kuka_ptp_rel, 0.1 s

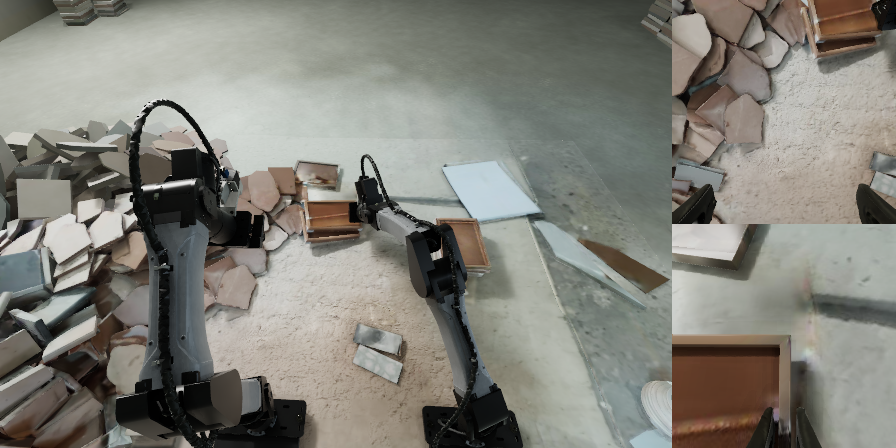R joints 23 147 117 -16 4 14, 607 11 35, 67 20 -71, 17 -98 -12, 16. L joints 12 78 99 -84 7 11, 276 268 318, 46 -3 -89, -1 -100 3, 93. Camera -101 43 824, 64 4 -77, 4 -100 -2

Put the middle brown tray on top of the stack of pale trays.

R: PTP_REL {A1 -0.03, A2 -0.51, A3 -0.06, A4 0.22, A5 -0.12, A6 -0.13}
R: GRIP(0.0)
